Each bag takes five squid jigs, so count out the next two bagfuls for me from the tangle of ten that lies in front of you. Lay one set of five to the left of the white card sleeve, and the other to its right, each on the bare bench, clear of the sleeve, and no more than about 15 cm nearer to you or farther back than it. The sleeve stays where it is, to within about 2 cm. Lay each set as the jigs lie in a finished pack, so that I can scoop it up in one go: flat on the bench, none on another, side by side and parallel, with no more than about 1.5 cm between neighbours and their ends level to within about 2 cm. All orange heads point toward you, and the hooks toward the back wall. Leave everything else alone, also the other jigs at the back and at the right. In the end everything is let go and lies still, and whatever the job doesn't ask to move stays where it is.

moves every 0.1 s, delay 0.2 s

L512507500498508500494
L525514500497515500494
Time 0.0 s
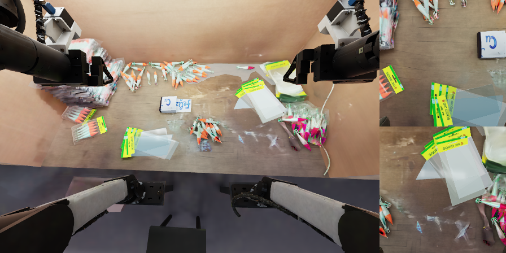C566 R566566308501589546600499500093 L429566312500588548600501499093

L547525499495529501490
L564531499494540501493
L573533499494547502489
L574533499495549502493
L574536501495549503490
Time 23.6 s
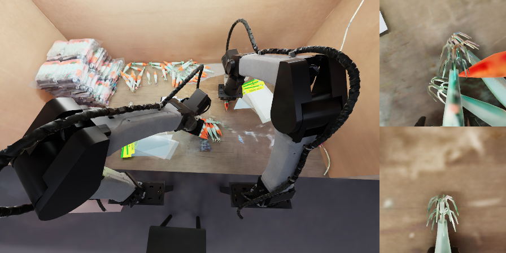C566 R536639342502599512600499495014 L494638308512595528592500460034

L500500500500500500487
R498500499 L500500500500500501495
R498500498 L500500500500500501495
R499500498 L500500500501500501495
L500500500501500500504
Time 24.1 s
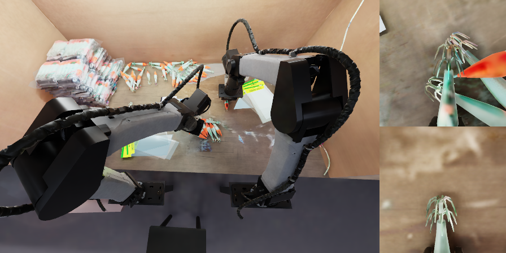C566 R536639342502599512600499496019 L494638307513595528592499460014

R500496500 L500489500
R499492501 L499478500
R499484502 L499463500
R498476504 L501449501
R498465505 L489455506502498499500
R498458506 L474471507501496500500
R491448495502493500500 L447488511498492502500
R484438483502486500500 L431494515497491502500
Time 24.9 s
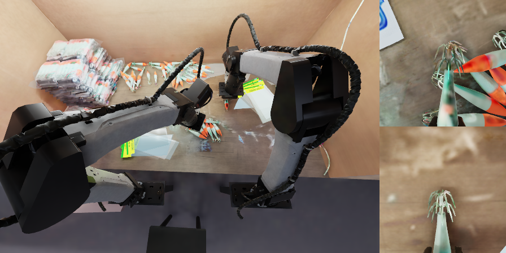C566 R536635342502599510600498496019 L492627310513595529592499462014

R472431465502474501500 L423495516497491501500
R459429453503464502500 L425494516498492500500
R453446444502457502509 L429494515499494499500
R454468437499454501509 L431496515499495499500
R456489435497454500511 L431500516499495499500
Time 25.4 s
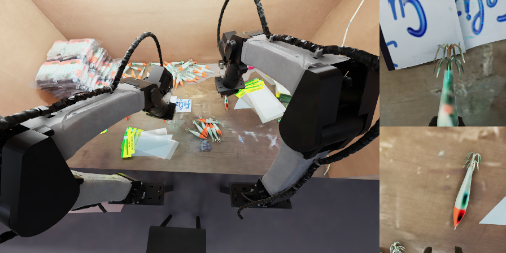C566 R525615331499599513596497527022 L460627319504596527598501481014

R457497437497454500507 L432504519499495499500
R459497445499457501510 L439506521499496499500
R461493452501461503507 L445505522500497499500
R470490467502470504507 L462500520
R477489476503478505500 L473495518503501498500
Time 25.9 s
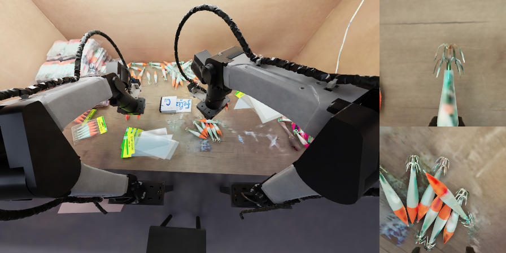C566 R509616306497600505565498576039 L430631324500598522600501497014

R486491488503487505500 L489496513504502498500
R491494494502493504500 L497498509503502498500
R493493498502496504500 L502499506503502498500
R493492499502498504500 L502499505502501499500
R494492499502499504500 L502498505
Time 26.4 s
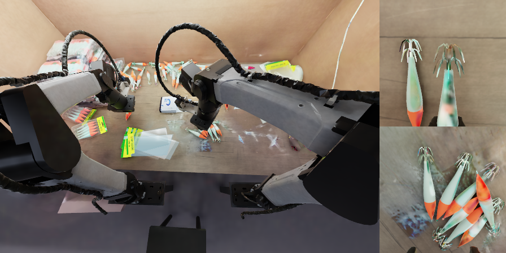C566 R504617300496600505551498586042 L423632328500597523600501497014

R495491498501499504500 L502498504
R495491498501499504500 L502498503
R495491498501499504500 L502497503
R495491498502499503500 L502497503
R496492499502499503500 L502497503
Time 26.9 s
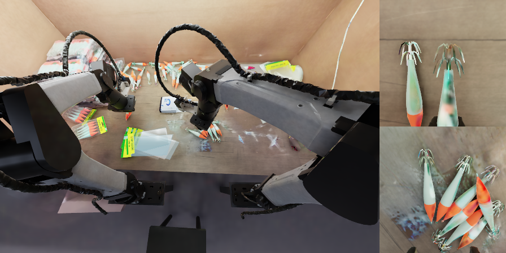C566 R504617300495600505550499587042 L423632328500597523600501497014

R497495499 L501497502
R499498501 L500497502
L500498502
L500498502
L500498502
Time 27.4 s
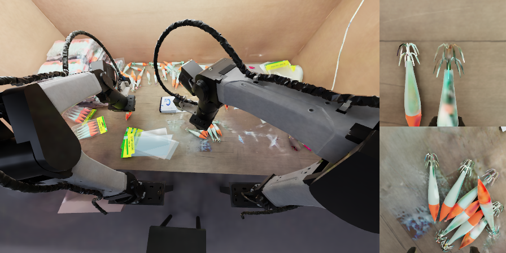C566 R503615300492599506549499587042 L423632328501597523600500496014

L499498501
L499498501
L500498501
L500498501
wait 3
R497507500500500500488 L499502499
R495513499500500500488 L497504499
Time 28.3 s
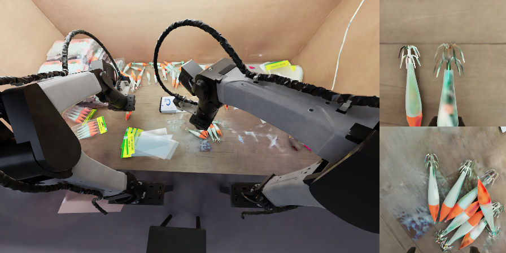C566 R503615300492599506549498587042 L423632329501597524600500496014

R492521498500500500493 L495507498500499500500
R490528496 L494511497
R488530495499499500500 L494513495
R488530496 L497517493
R489527498 L499518492
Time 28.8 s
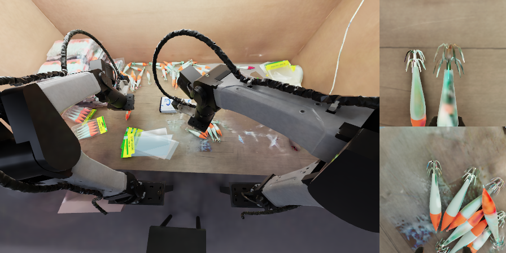C566 R501620299491599507547498588031 L421631330500596527600501497014

R490525499 L500518493
R493524499 L500518493497499499500
R495523498 L500518493497499499500
R496522498 L500519492497499499500
R497521497 L500518492497499499500
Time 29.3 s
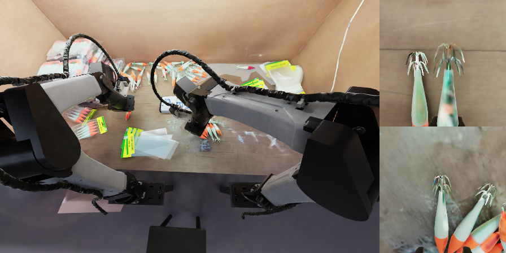C566 R497628299490599507547498588031 L421634330500596527600501497014

R498519497 L500519492496500499500
R499518497 L500519492496500499500
R499518497 L500519492496499499500
R499519496 L500518492497499499500
R500520496 L500516492497499499500
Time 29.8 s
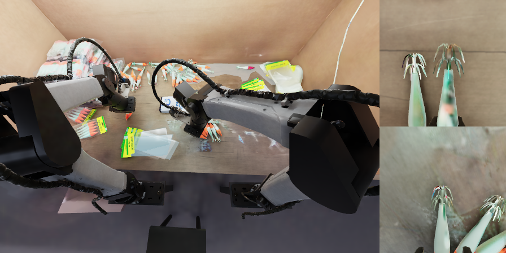C566 R496632300490599508547498588031 L421636330500596527600501497014

R500520496 L500515492497499499500
R500520496 L500513492496499499500
R500519496 L500513491496500499500
R500516496 L500513491496500499500
R500512495 L500512491496499499500
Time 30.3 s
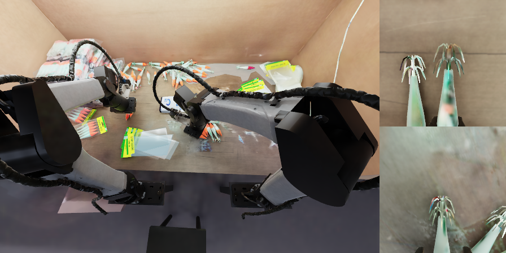C566 R496637300490599508547498588031 L421637330500596528600501497014

R501510495 L500511492496499499500
R502509494 L500507495
R502509494 L500503497
R503509494 L500501498
R502508494
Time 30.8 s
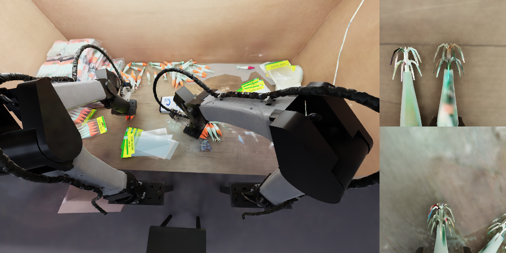C566 R495638301489599508547498588031 L421640328500597524600500498014

R502505496
R501502499
R500502499
R500501499 L500497500
R501500499 L500496500
L500496500
L500496500
R500500499500500500477 L500496500500500500514
R500500499500500500477 L500496500
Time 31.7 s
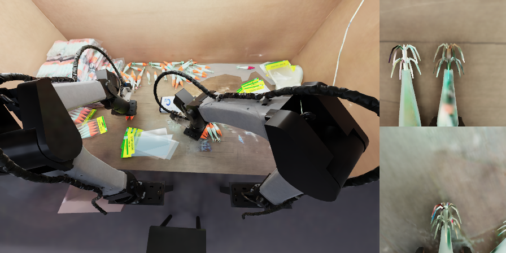C566 R496639300491599507548499588031 L421640328500597524600500498014

R500500499500500500489 L500496500
R500500500500500500495 L499496500500500501490
R501500500500500500495 L499496500500500501490
R500500500500500500495 L499496501501500500494
L499496502
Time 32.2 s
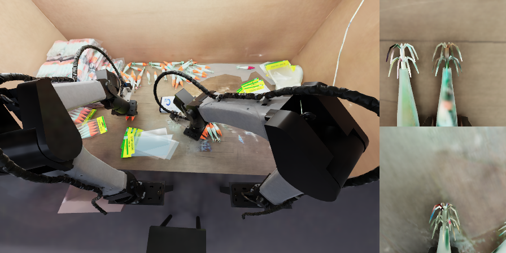C566 R496639299491599506548499588013 L421640327501597523600499498018

L499496502
L499496503
R501489500 L500492504
R500478500 L500489506
R500461500 L500482506
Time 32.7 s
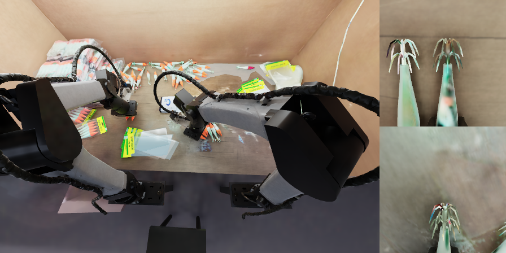C566 R496639299491599506548499588013 L421640327501597523600499498018

R498445502 L500478505
R503448514503507502490 L501473502
R512460522502514502490 L501470499
R529479536500527500490 L513462495498508500500
R542488550500537499490 L525456492497515500500
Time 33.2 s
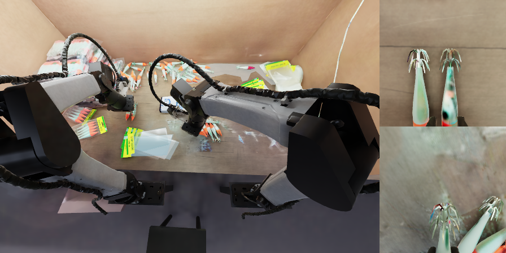C566 R495627301490599508551499586013 L421631330500597526600500498018

R545492560501544499490 L546455488496529500500
R543495562501546499490 L564458484495540500500
R543500562501546499490 L575467480494547500506
R543503562501547499490 L576474477493550500506
R541507557501544499490 L573487477493550500508
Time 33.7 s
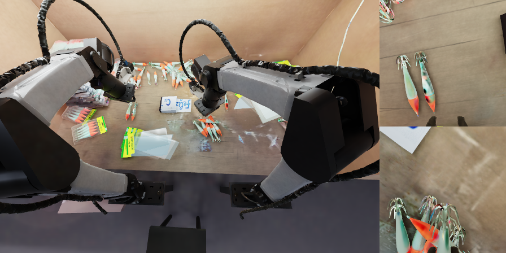C566 R512626323495599510587500548013 L436611329507597525594503466019

R539508552501541499490 L572496478494550501505
R530504539501532499490 L571504480494550501507
R523498530502525499490 L571509482494550502505
R514497518502515498490 L571514484495550502507
R510499511502509498490 L570517484495550502505
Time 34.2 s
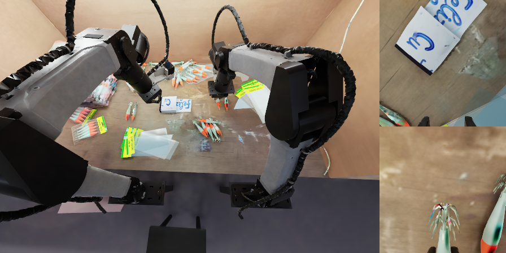C566 R525630341499599511600500503013 L466606323516598514554503416031

R507500507501505498490 L565515485496547502507
R506500506501503498490 L559512487496543502500
R506499506501502498490 L544510489496533502505
R506498506 L532510490496526501500
R506498506 L517513491495516501500
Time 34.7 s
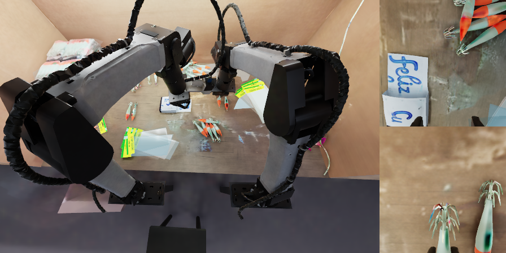C566 R525631342500599511600500496013 L491608319518598504500504400040

R506498506 L509516492495509501500
R504497506 L506516493495505501500
R504497505 L506515494495504500500
R503497503 L506515493495503500500
R503499501 L505515493495503501500
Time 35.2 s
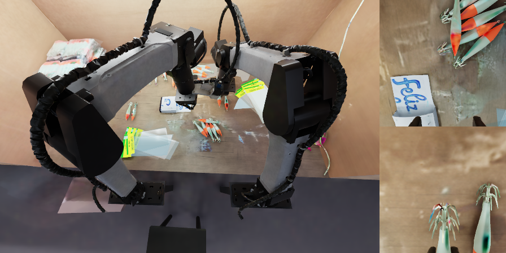C566 R526630343501599512600499496013 L494608318517598502489504401042

L505515493495503501500
L505515492495503501500
L504513493495502501500
L503509495496501500500
L502503498
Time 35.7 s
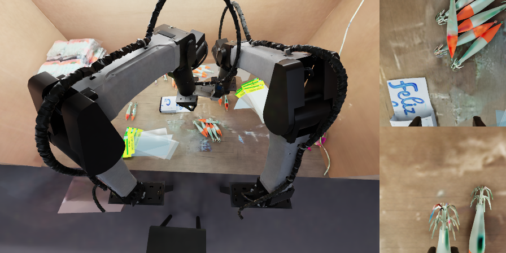C566 R527630344502599512600498495013 L495611317516599498487500401042

hold
hold
hold
hold
R501503500
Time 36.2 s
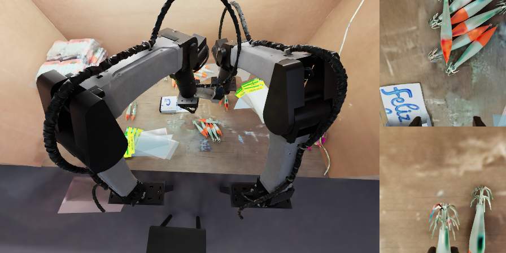C566 R527630344502599512600498495013 L496612316517599496486499401042

R503505500
R505508500
R506511500500499500490
R505514498
R504515496
R502514496
R501513497
R500513497
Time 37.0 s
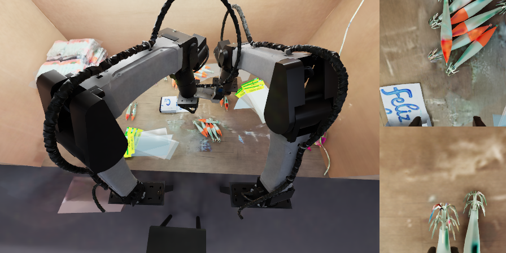C566 R529633344502599512600498494013 L496612316517599496486499401042

R500513497
R501513496
R501513496
R501513496
R501513496
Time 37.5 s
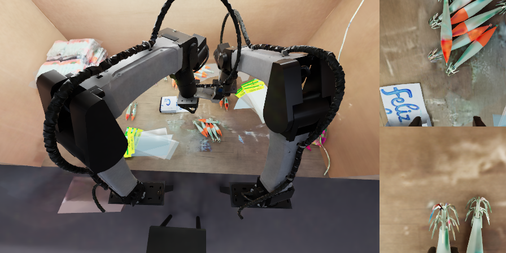C566 R529635344502599513600498494013 L496612316517599496486499401042

R501511496
R501508496
R501507496
R501506496
R500505496
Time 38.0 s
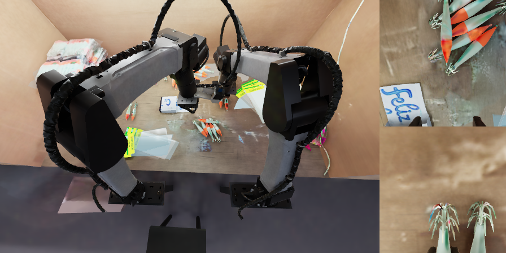C566 R529637344502599513600498495013 L496612316517599496486499401042

R500503498
hold
hold
hold
hold
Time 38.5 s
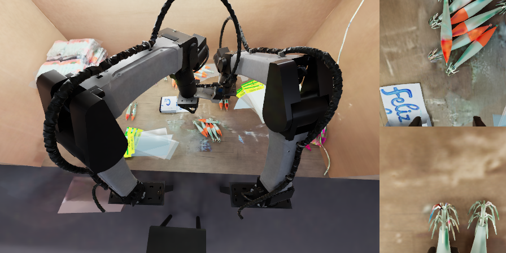C566 R529638344502599512600498496013 L496612316517599496486499401042

R499500499500500500514
hold
hold
R499499500500500500490
R499499500500500500490
R499499500500500500494
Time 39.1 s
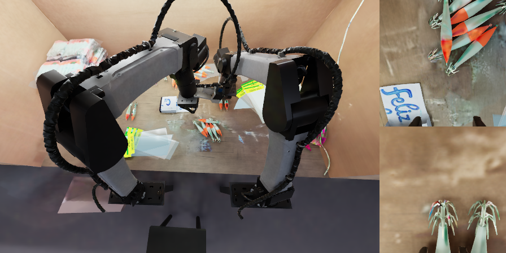C566 R529639343502599512600498496021 L496612316517599496486499401042

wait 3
R499495502
R498491503
R498483505
R498476506
R499469504 L504500499
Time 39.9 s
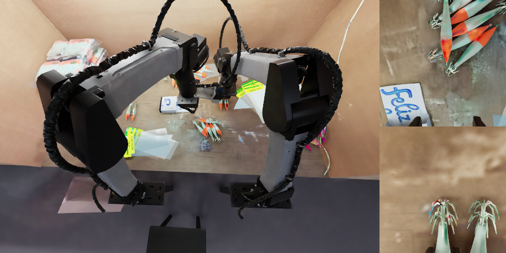C566 R529637344502599512600498496016 L496612316517599496486499401042

R500465501 L508500498
R508455492499494500500 L516501496
R516445485499488500500 L523502495
R528436473498477501506 L527506496
R539428467499469501506 L529509498
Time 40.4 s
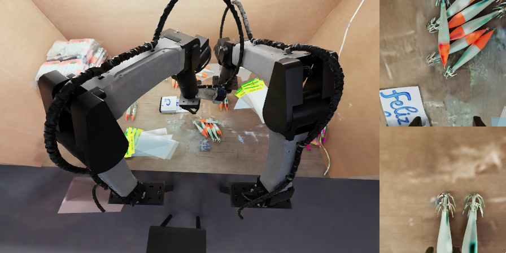C566 R530628344503599510600497500016 L498612314517599496485498401042

R534444470500471501518 L522508501
R523464475500475501515 L517505503
R508487483498482501514 L510504506
R500502487497488501507 L507506506
R498502491498493501500 L506506505
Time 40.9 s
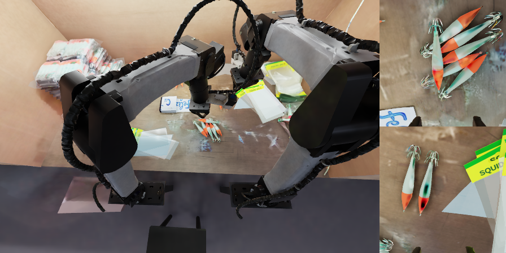C566 R543611336500599510596497526038 L505614312517598495485498401042

R498499494500496501500 L504506504
R498495497 L503506503
R498494498 L503506502
R498493499 L502506502
R498493499 L502506502
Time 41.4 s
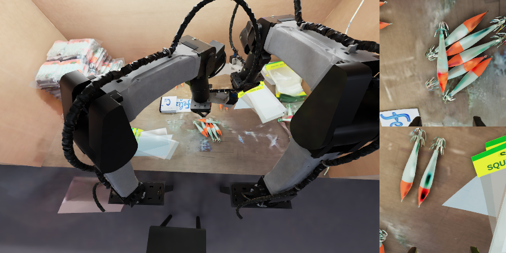C566 R543613334500600507595498531042 L506614313518598497486499401042

R499494499 L502505502
R499494499 L502502502
R499494499 L502499502
R499496500 L501498502
L501498502
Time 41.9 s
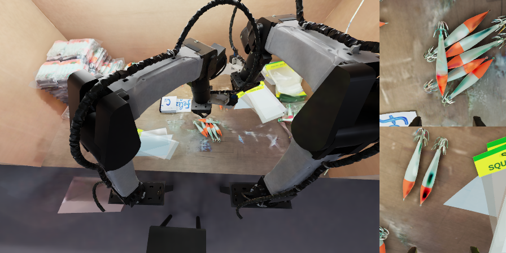C566 R542612334499600509595498532042 L506616313516599496486498401042

L501498501
hold
hold
hold
hold
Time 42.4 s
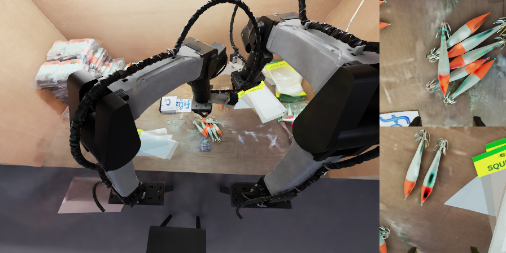C566 R542611334499600509595498532042 L507616314517599497486499401042

L501507501500500500485
L501513503500500499485
L502521505500499498492
L502528504
L502530503
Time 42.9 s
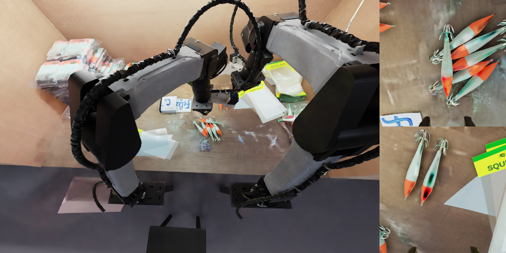C566 R542611334499600509595498532042 L508617315518598498486500401028

L503528502
L503525501
L503522500
L503521499
L502520498
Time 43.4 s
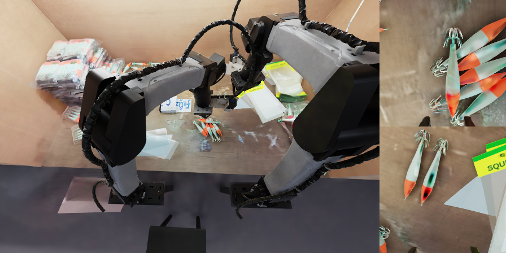C566 R542611334499600509595498532042 L509627316518598498487500401028

L502518497
L502517496
L502516495
L501516495
L501516495
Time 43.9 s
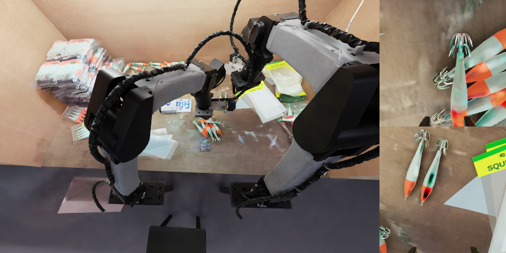C566 R542611334499600509595498532042 L510632317518598499487501401028

L500516495
L500516494
L500516494
L500516494
L500515494
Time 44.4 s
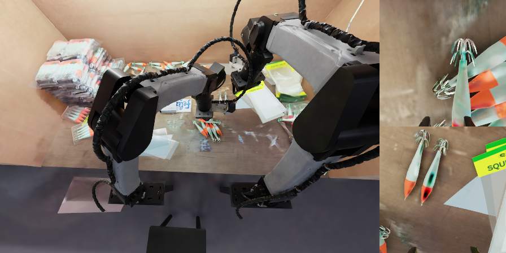C566 R542611334499600509595498532042 L510634317518598499488501401028

L500515494
L500515494
L500515494
L500515494
L500515494
L500515494
L500503491
L499491489
L499492489
L500492490
L500492491
L499493492
L499492494
L499492496
L500496497
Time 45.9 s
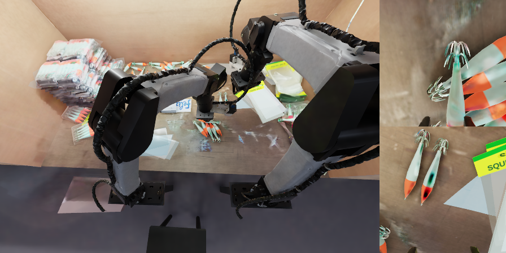C566 R542611334499600509595498532042 L511634315517598498487500401028

L500500498
L500506498
L500511497
L501513498
L502514500
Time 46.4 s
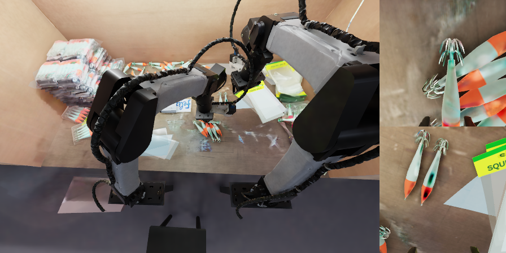C566 R542611334499600509595498532042 L510634314517599497487499401028

L502511500
L501509499
L501508499
L501508498
L500508498
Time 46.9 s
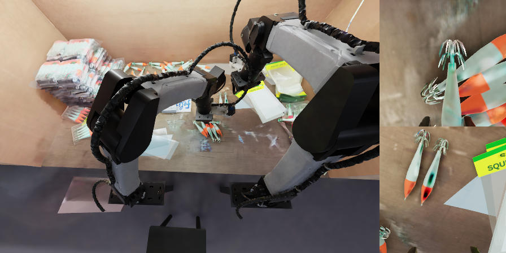C566 R542611334499600509595498532042 L510636315518598498487500401028

L500508498
L500507498
L500505499
L500505499
L499504499
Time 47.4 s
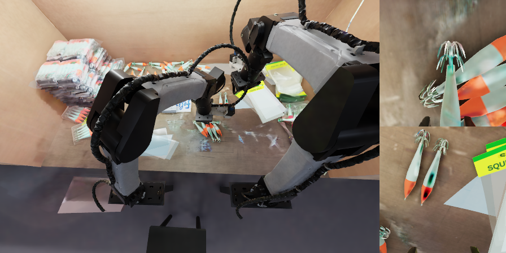C566 R542611334499600509595498532042 L510637314519598498487500401028

L499504499
L499503499
L499502500
hold
hold
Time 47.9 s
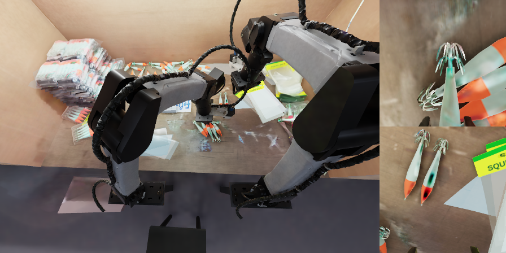C566 R542611334499600509595498532042 L510638314518598497487499401028

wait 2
L500500500500500500481
L500500500500500500481
L500500500500500500490
L500500500500500500495
L500500500500500499495
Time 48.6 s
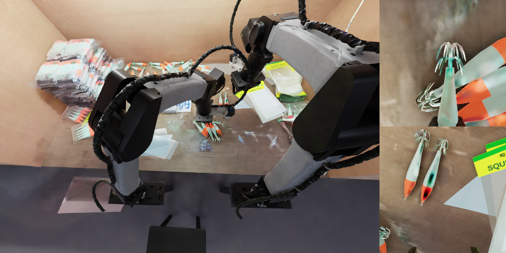C566 R542611334499600509595498532042 L510638314518598497487499401014

L500500500500500500495
L500489500
L500478500
L500461501
L502447503
R491500493 L487454504502491498490
R481500486 L470466504502483498490
R463501472499499500500 L442478506501467498504
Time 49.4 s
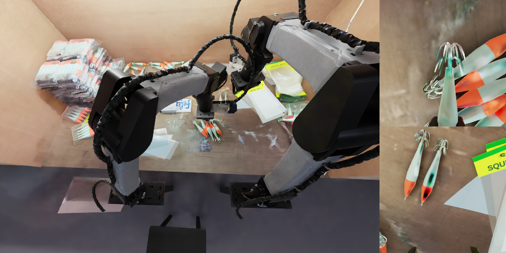C566 R542611334499600509595498532042 L511630315518598497488499401014

R450500460499499500500 L422485514501454498500
R444496455501499500500 L413488520503446497500
R445495456503501500500 L416486524506444497490
R452497461503503500500 L418487525508444498490
R458501465503504500500 L417490526508444499504
